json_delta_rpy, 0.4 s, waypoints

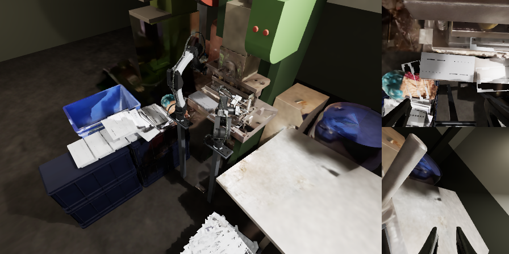R 240 -228 218, 70 -71 -7, -45 -52 73, 24. L 276 248 318, 47 0 -88, 1 -100 1, 93. Camera -800 -731 1170, 49 50 -71, 71 -70 0

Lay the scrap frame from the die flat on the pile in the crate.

{"right": {"position": {"x": 41.1, "y": 131.4, "z": 1.5}, "rotation": {"roll": -17.6, "pitch": 17.0, "yaw": 19.9}}, "left": {"position": {"x": 0.0, "y": 0.0, "z": 0.1}}}
